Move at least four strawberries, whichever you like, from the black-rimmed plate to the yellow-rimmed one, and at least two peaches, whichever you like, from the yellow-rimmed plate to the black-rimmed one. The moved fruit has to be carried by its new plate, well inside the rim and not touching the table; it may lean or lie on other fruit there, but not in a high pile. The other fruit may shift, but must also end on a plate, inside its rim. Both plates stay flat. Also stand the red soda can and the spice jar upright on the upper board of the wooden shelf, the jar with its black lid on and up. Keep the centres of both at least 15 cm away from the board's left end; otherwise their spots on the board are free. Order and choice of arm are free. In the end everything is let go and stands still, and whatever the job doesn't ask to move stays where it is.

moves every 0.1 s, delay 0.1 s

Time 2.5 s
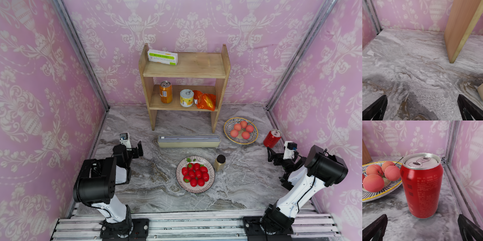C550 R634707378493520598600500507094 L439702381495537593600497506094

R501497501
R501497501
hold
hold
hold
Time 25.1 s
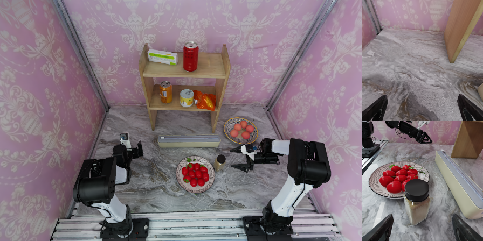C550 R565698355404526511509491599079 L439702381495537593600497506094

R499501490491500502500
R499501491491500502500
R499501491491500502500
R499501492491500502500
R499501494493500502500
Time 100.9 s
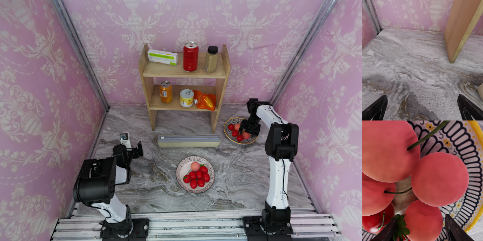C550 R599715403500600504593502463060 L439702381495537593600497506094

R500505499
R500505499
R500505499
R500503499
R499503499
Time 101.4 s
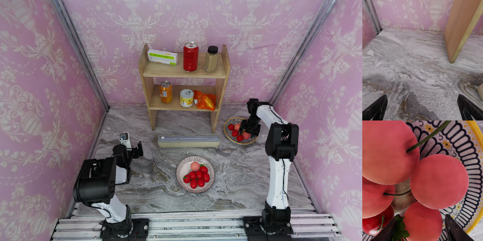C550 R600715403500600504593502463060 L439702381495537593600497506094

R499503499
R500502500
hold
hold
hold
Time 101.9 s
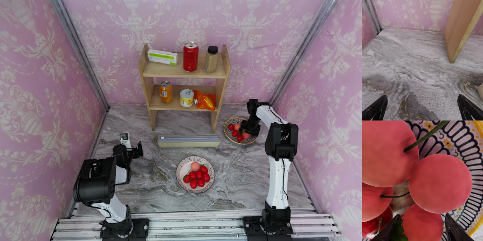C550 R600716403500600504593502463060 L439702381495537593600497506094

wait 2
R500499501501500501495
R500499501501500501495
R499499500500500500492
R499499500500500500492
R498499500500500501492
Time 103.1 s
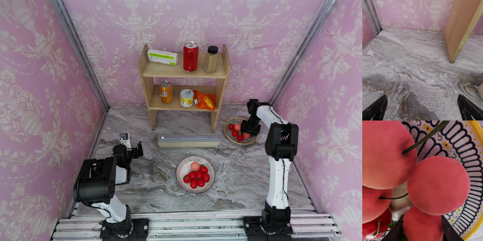C550 R600716403500600504593502462044 L439702381495537593600497506094

R498499500500499500495
R499499499500500500506
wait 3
R498485498500496500500
R496471497500492500500
R489452491501485500500
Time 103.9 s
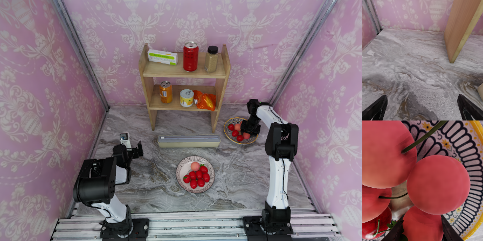C550 R600716403500600503593502463044 L439702381495537593600497506094

R482437488503480500500
R472443479503478500500
R465452476504479500500
R464468473503480500500
R465485471501483500500
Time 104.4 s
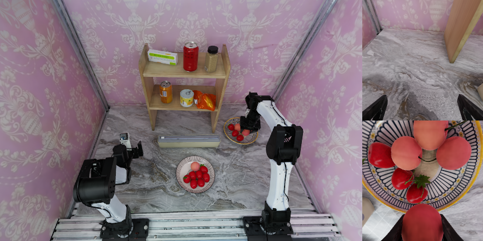C550 R592700397499600505599502484044 L439702381495537593600497506094

R465495473501484500500
R465497476503485500500
R475494488505490501500
R474491491506490501500
R472492490506490501500
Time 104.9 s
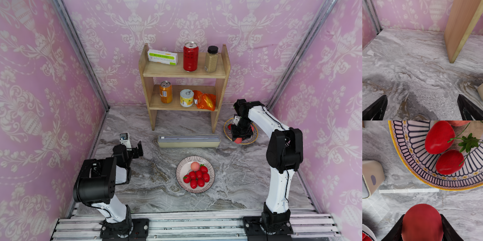C550 R578700384499600501600501503044 L439702381495537593600497506094

R466494483505488501500
R473493488505490501500
R472492489505490501500
R471492488505490501500
R466493483505488501500
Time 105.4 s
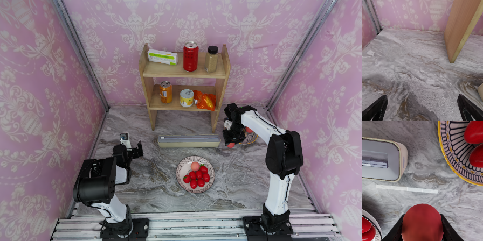C550 R567701378498600501599501516044 L439702381495537593600497506094

R473492488504491501500
R472491488504491501500
R471492488504491501500
R466492483504490501500
R473492487504492501500
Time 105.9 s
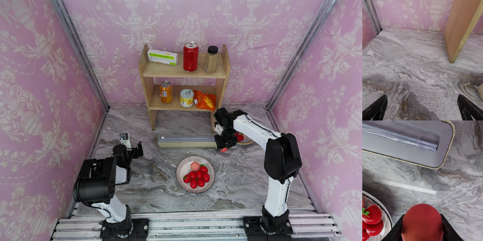C550 R555701370498600501595502530044 L439702381495537593600497506094

R473491488504492501500
R471490488504492500500
R465490485503491500500
R473490489503493500500
R472489491503493500500
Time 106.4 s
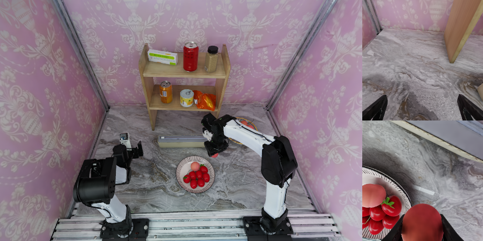C550 R541700362497600501590502544044 L439702381495537593600497506094

R472490491502493500500
R465490488501491499500
R473495489501493499500
R473497488499493498500
R473497488499493497500
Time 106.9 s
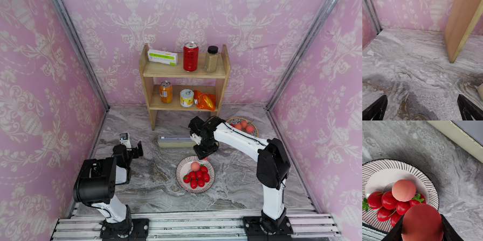C550 R528697356496600503583502556044 L439702381495537593600497506094

R465495488499491497500
R473496489500493498500
R475504487499491497500
R476511487498490496500
R470515489499488497500
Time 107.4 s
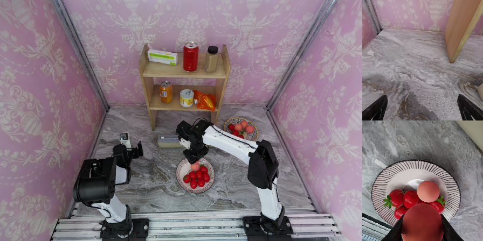C550 R516697351497600501576502565044 L439702381495537593600497506094

R474524490499487497500
R482527492499487498500
R488526498500489499500
R490525500500491500500
R492522500500493500500
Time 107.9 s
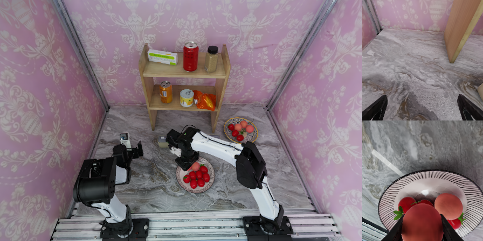C550 R508705347500600498566501575044 L439702381495537593600497506094

R495520501500495500500
R496518501501496500500
R497516501501497500500
R496516501
R496515501
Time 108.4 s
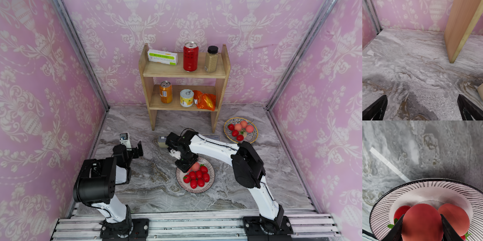C550 R508711347500600498564501577044 L439702381495537593600497506094

R497516500
R498515500
R498512500
R498509500
R498507500
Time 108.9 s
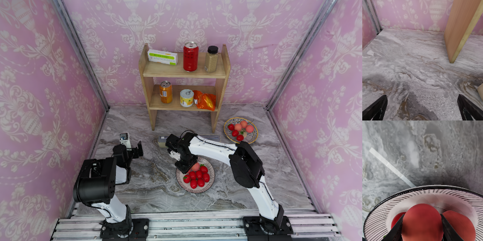C550 R507714347500600498563501577044 L439702381495537593600497506094

R499506499
R499506499
R499506499
R499506499
R500504500
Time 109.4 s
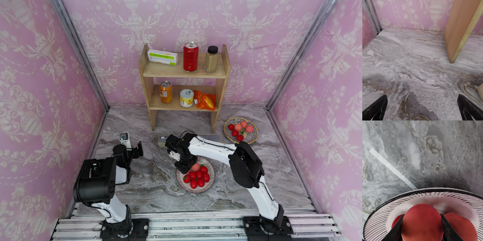C550 R507715347500600498563501578044 L439702381495537593600497506094

R501502500
hold
hold
hold
hold
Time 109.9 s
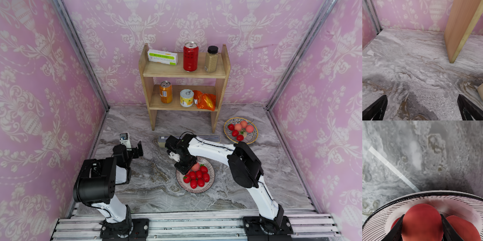C550 R507716346501600498562501578044 L439702381495537593600497506094

R500499501500500500515
R500499501500500500515
R500499501500500500510
hold
hold
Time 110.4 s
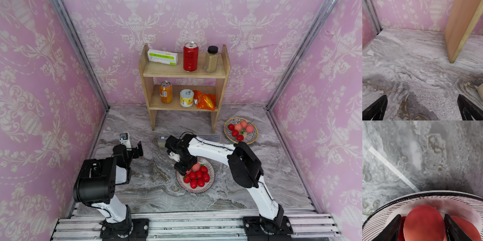C550 R507716346501600498562501578058 L439702381495537593600497506094

hold
R500487501500496500500
R500476501500492500500
R503462501500486500500
R507453500500482500500
R523458498500478499500
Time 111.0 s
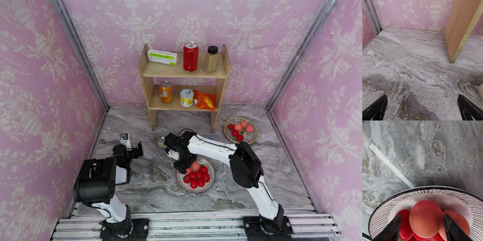C550 R506710347500600498555501583058 L439702381495537593600497506094

R536464497500477500500
R544474498500479500500
R543483500500482501500
R534491501501485501500
R524494501501487502500
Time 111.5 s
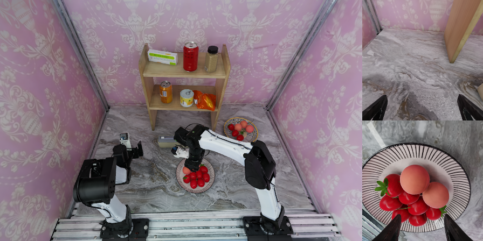C550 R520702346503600496534502594058 L439702381495537593600497506094

R514493502502490503500
R510491503503492504500
R510491503503494504500
R510491503502495504500
R510491503502496504500
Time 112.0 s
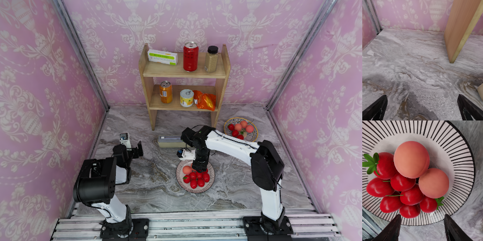C550 R526703346504600496523503597058 L439702381495537593600497506094

R509492503502496504500
R509492501502496504500
R508491501502496503500
R505491501502498503500
R502491502502499503500
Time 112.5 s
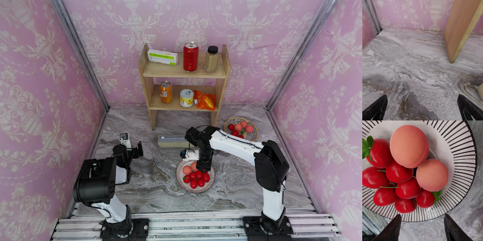C550 R530703346504600496518503598058 L439702381495537593600497506094

R502492501502500503500
R502491501502500503500
R502491501502501503500
R501491501502501503500
R501492501501501503500
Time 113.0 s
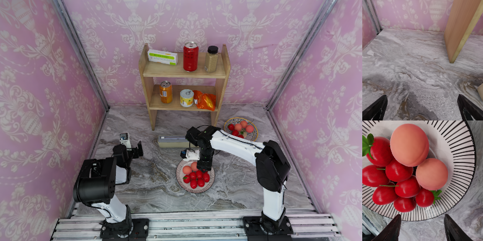C550 R530703346503600497517502599058 L439702381495537593600497506094

R500496500
hold
hold
hold
hold
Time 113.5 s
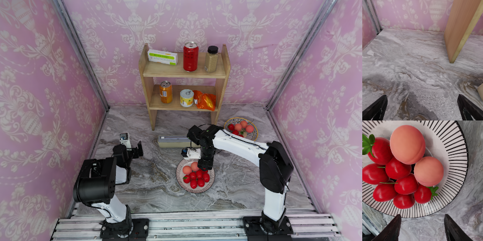C550 R531701347502600499517501598058 L439702381495537593600497506094

hold
R500510500500500500495
R501519500500500500495
R501525500500500500492
R499524502500500501493
R497522504501500501495
R497519504
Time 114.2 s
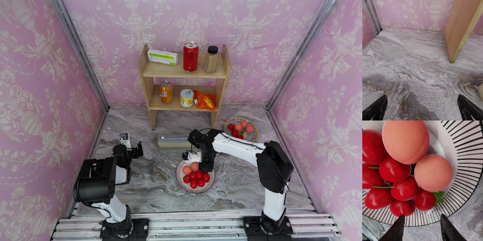C550 R532707346502600498517501598048 L439702381495537593600497506094

R497518503
R498518503
R498518502
R500519501
R500519500
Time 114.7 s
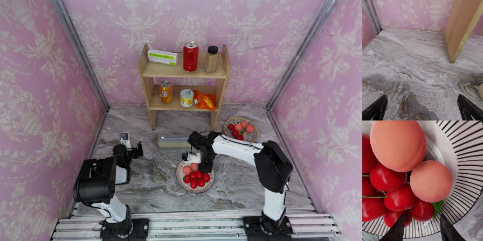C550 R531711347500600500517500598047 L439702381495537593600497506094

R500518500
R501515500
R501513499498500498500
R501511499
R501510499
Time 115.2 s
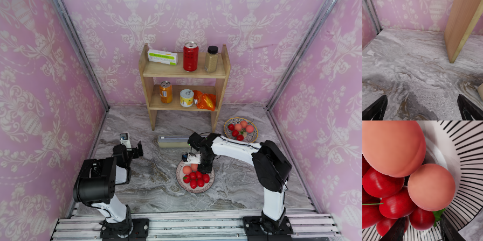C550 R531713347500600501517499598047 L439702381495537593600497506094

R502510499498500498500
R502510499497500498500
R502508499
R501505499
hold
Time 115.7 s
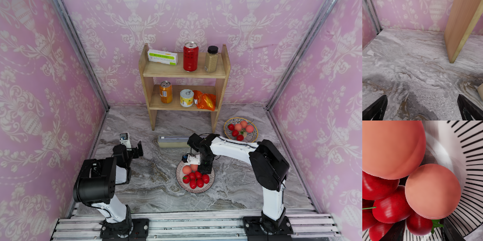C550 R531716347502600499517501598047 L439702381495537593600497506094

hold
R499498499
hold
hold
hold
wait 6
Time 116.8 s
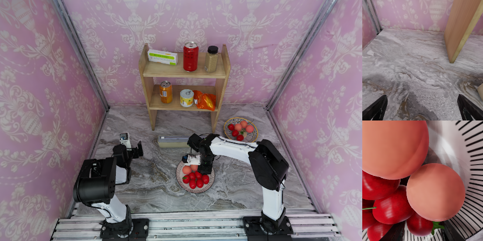C550 R531716347502600498517502598047 L439702381495537593600497506094

hold
R499500501501500500495
R499500501501500500495
R499500501501500500492
R500500501501500500492
R500500501501500500492
R500500501501500500492
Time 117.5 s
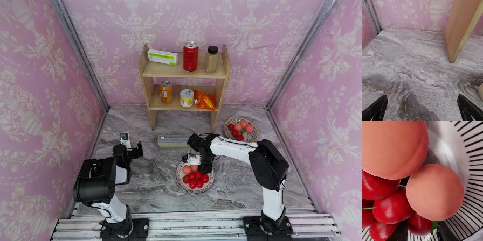C550 R531716347502600498517502598036 L439702381495537593600497506094

R500500501501500500492
R500500501501500500492
R500500501501500500492
R500500501501500500495
R501500501500500500495
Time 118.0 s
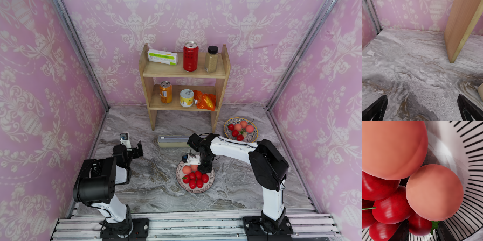C550 R531716347501600498517502598033 L439702381495537593600497506094

R501500500500500500506
hold
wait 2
R502485501500501500500
R504471502500502500500
R511451508501504500500
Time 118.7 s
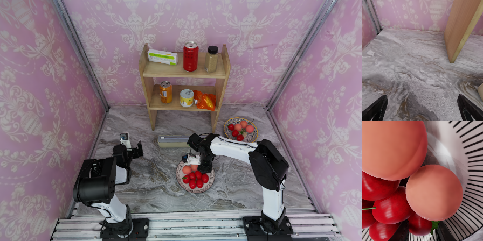C550 R531715347501600498517502598033 L439702381495537593600497506094

R519436514501506501500
R531445519501507500500
R539462518499506498500
R543478516497504496500
R530488509496501496500
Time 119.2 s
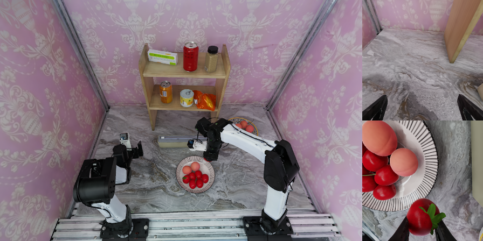C550 R538697356498600502526499597033 L439702381495537593600497506094

R528491513498500498500
R530495516498500499500
R536497521499501499500
R528497518
R526498518499500500500
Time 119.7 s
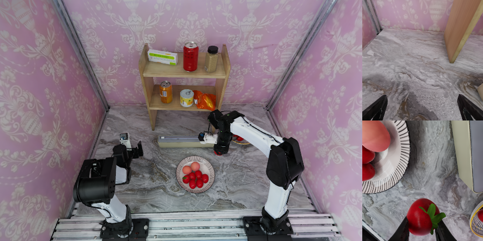C550 R552695363500600501531499595033 L439702381495537593600497506094

R527499520498500499500
R532501523498500499500
R527503518
R527504516497500499500
R528503518497500499500
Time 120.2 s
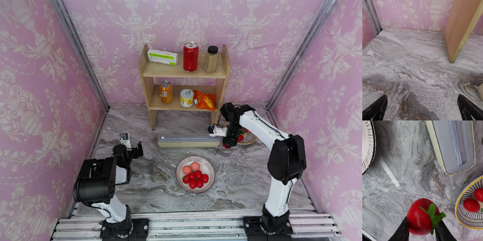C550 R563694372500600502534498594033 L439702381495537593600497506094

R533503524498501500500
R528504517
R527504516497500500500
R526503517497500500500
R531503523
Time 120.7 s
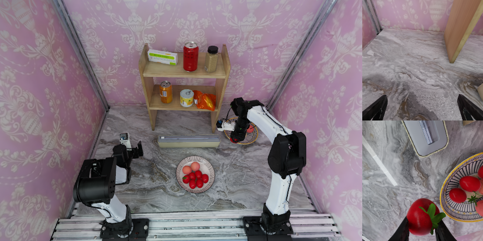C550 R574693381500600503537497593033 L439702381495537593600497506094

R526505516497501500500
R528505515496501500500
R527505516496501500500
R532505522496501500500
R526506514496501500500
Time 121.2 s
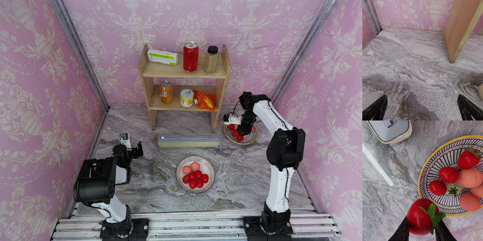C550 R585693391501600504540496592033 L439702381495537593600497506094

R526514511495502500500
R525520510495502501500
R529525517496502501500
R523522512496502501500
R516526508497502501500
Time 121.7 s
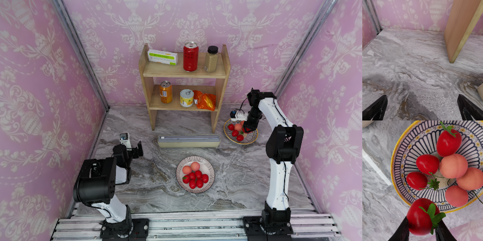C550 R596697399501600503544497590033 L439702381495537593600497506094

R508528505
R507532506499501501500
R505535505
R506532505498502501500
R505528504
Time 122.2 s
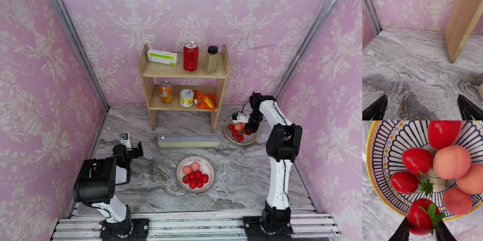C550 R600705401501600503545497589033 L439702381495537593600497506094

R504524502
R503523500
R502521500
R502521500
R502522499497501501500
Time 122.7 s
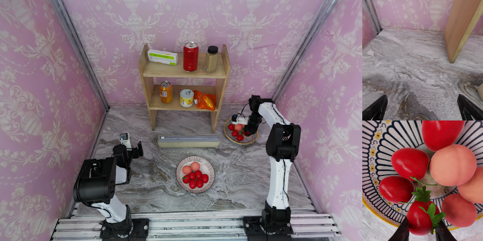C550 R600710402501600504546496589033 L439702381495537593600497506094

R502523498497501501500
R502520497497501501500
R502517497497501501500
R502513497497501501500
R502513497497501501500
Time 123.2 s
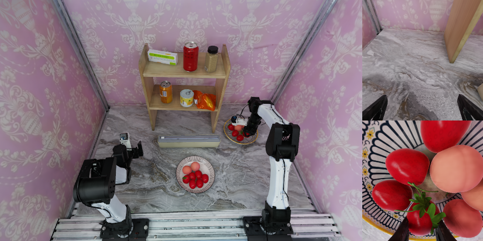C550 R601713403501600504546496589033 L439702381495537593600497506094

R502513496496501501500
R502513496496501501500
R502511496497501501500
R501506497
hold
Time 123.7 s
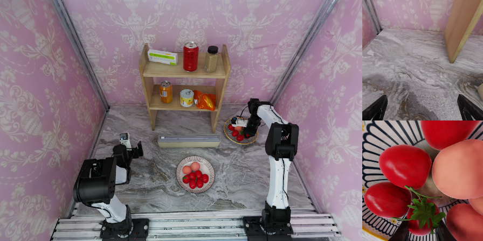C550 R601716402501600501546498589033 L439702381495537593600497506094

hold
R498499501
R498499501
R498499501
R499499501
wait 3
R499499500500500500515
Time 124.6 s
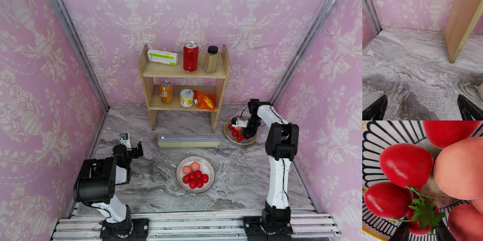C550 R601716402501600501547499588033 L439702381495537593600497506094

R500499501500500500515
R500499501500500500510
hold
hold
hold
R500490500
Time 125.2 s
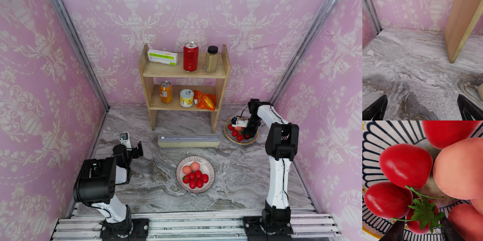C550 R601716402501600501547498588047 L439702381495537593600497506094

R499482498
R500469497
R499461495
R499461493
R499466491497500500500
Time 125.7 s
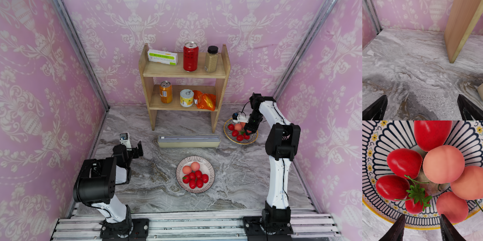C550 R601706404501600505547496588047 L439702381495537593600497506094

R499482488495500500500
R499493488495500500500
R499503489495500500500
R500504492496500500500
R500504494497500500500
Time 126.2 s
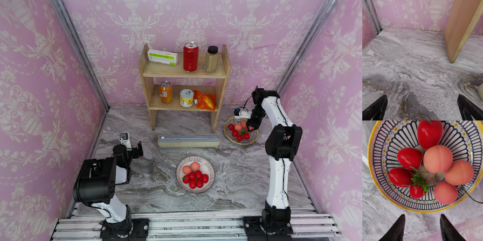C550 R601698403501600504547496588047 L439702381495537593600497506094

R500504494497500500500
R500504496
R500504497
R500503498
R500502499
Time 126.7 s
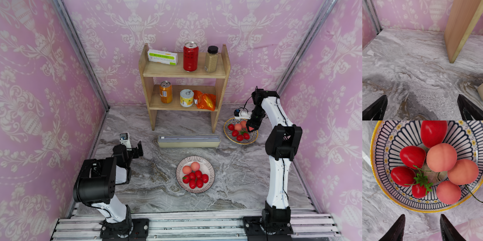C550 R601699402501600502547498588047 L439702381495537593600497506094

hold
hold
hold
hold
hold
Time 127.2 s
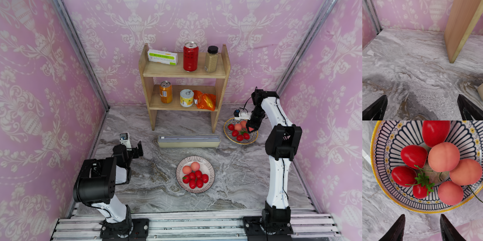C550 R601699402501600501547499588047 L439702381495537593600497506094

hold
hold
hold
hold
hold
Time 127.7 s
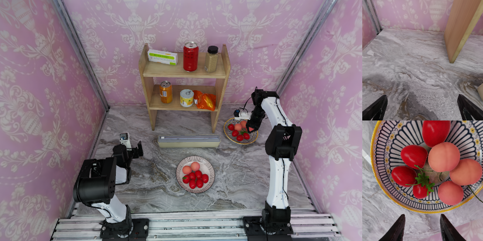C550 R601699402501600501547499588047 L439702381495537593600497506094

hold
hold
hold
hold
hold
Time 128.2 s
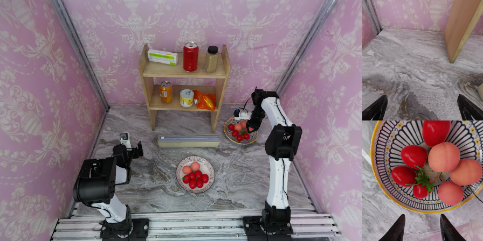C550 R601699402501600501547499588047 L439702381495537593600497506094

done
